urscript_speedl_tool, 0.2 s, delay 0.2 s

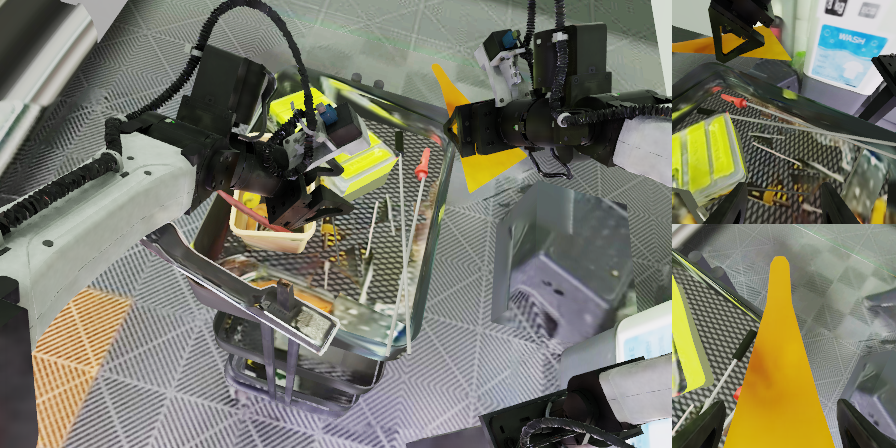R 270 509 452, -22 77 60, 94 -1 35, 78. L 68 486 309, 84 51 15, 19 -2 -98, 52. Camera 639, 12 88 47, 99 -13 0

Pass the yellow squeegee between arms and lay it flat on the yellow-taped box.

speedl(in_tool([-0.023, -0.044, -0.028, 0.46, -0.01, -0.50]), a=5) # right
rq_move(55) # right
speedl(in_tool([0.000, 0.000, 0.000, 0.00, 0.00, 0.00]), a=5) # left
rq_move(114) # left
